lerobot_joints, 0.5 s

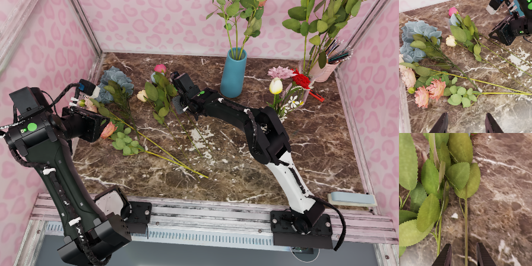R joints 48 141 116 -26 10 10, 435 139 59, 54 36 -76, 56 -83 0, 27. L joints 36 55 71 -78 36 47, 208 333 281, 66 -24 -72, -34 -94 0, 40. Camera -122 28 871, 46 3 -89, 6 -100 0
{"right_j1.pos": 47.7, "right_j2.pos": 140.8, "right_j3.pos": 116.0, "right_j4.pos": -25.9, "right_j5.pos": 9.7, "right_j6.pos": 10.0, "right_grip.pos": 30, "left_j1.pos": 36.5, "left_j2.pos": 54.9, "left_j3.pos": 71.4, "left_j4.pos": -78.0, "left_j5.pos": 35.6, "left_j6.pos": 46.9, "left_grip.pos": 43}

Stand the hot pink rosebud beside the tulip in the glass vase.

{"right_j1.pos": 46.9, "right_j2.pos": 149.7, "right_j3.pos": 129.4, "right_j4.pos": -32.2, "right_j5.pos": 8.8, "right_j6.pos": 9.2, "right_grip.pos": 28, "left_j1.pos": 36.5, "left_j2.pos": 54.9, "left_j3.pos": 71.4, "left_j4.pos": -78.0, "left_j5.pos": 35.6, "left_j6.pos": 46.9, "left_grip.pos": 44}
